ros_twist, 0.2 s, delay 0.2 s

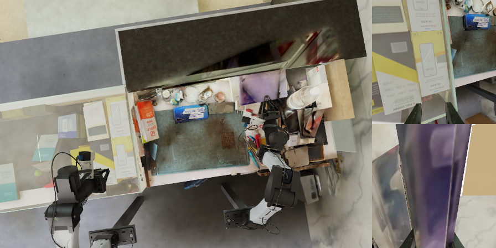R 507 -442 135, 100 1 2, -2 -1 100, 31. L 321 226 289, 33 -33 -89, -12 -94 31, 29. Camera 401 -88 1298, 4 -1 -100, -15 -99 0

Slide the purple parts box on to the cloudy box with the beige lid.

right_twist: {linear: {x: 0.001, y: 0.001, z: 0.008}, angular: {x: 0.02, y: 0.00, z: 0.01}}
right_gripper: {position: 0.060}
left_twist: {linear: {x: 0.000, y: 0.000, z: 0.000}, angular: {x: 0.00, y: 0.00, z: 0.00}}
left_gripper: {position: 0.030}
